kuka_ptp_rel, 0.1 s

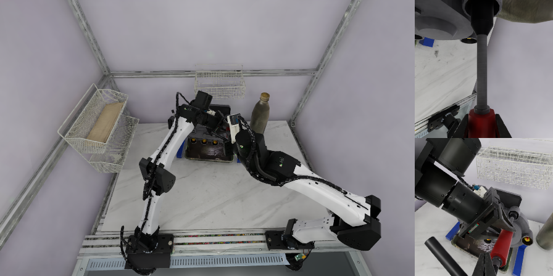R joints 56 78 84 -29 36 11, 305 -31 396, 91 28 -30, 31 -95 5, 0. L joints -30 126 143 -65 38 -68, 409 -51 312, 14 -80 -59, 30 -53 79, 24. Camera -118 58 881, 64 -1 -77, -2 -100 0

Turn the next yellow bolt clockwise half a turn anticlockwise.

R: PTP_REL {A1 1.35, A2 0.98, A3 -0.23, A4 0.98, A5 1.25, A6 0.65}
L: PTP_REL {A1 0.00, A2 -0.22, A3 -0.45, A4 0.32, A5 -0.01, A6 -0.09}
L: GRIP(0.0)
